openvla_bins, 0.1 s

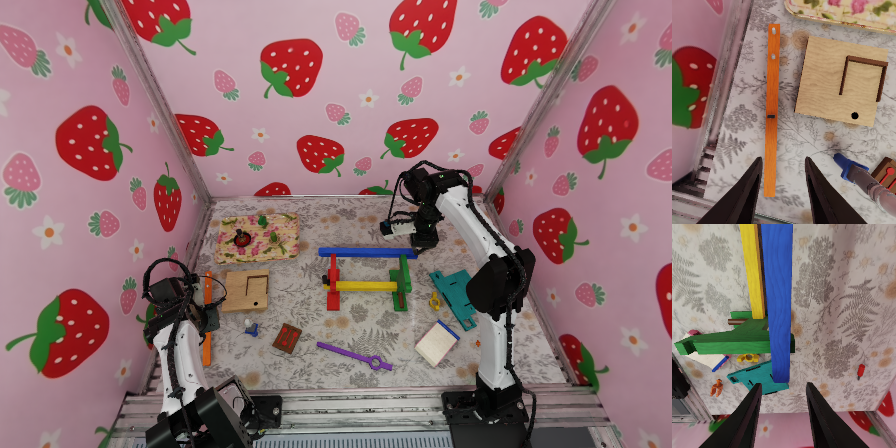R 233 60 865, -3 63 78, 2 -78 63, 47. L -353 258 807, -12 25 96, 96 -20 18, 45. Camera 893, 0 -63 -78

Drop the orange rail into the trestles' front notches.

127 127 129 130 128 129 130 124 128 133 129 127 129 122
